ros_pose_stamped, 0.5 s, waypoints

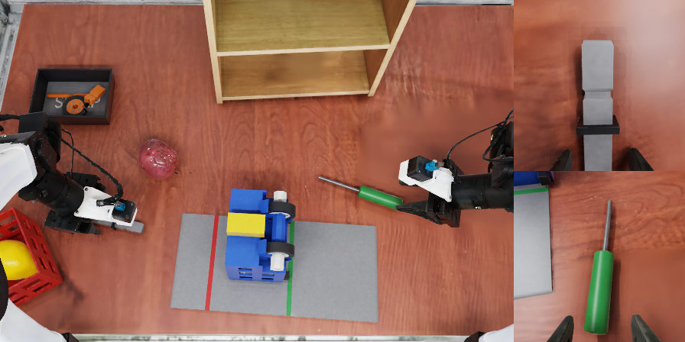R 300 -246 50, 19 71 -68, 97 -25 1, 45. L 268 306 15, -8 -25 -96, -97 23 2, 44. Camera 22 22 855, 37 0 -93, 0 -100 0
right_pose: {position: {x: 0.3003, y: -0.2462, z: 0.0495}, orientation: {x: -0.722, y: -0.564, z: -0.319, w: 0.242}}
right_gripper: {position: 0.0452}
left_pose: {position: {x: 0.2681, y: 0.3061, z: 0.0146}, orientation: {x: 0.615, y: -0.777, z: 0.073, w: 0.111}}
left_gripper: {position: 0.0437}

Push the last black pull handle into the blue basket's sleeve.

right_pose: {position: {x: 0.3004, y: -0.2461, z: 0.0496}, orientation: {x: -0.721, y: -0.565, z: -0.320, w: 0.243}}
right_gripper: {position: 0.0462}
left_pose: {position: {x: 0.2698, y: 0.3049, z: 0.0116}, orientation: {x: 0.613, y: -0.778, z: 0.074, w: 0.111}}
left_gripper: {position: 0.0000}
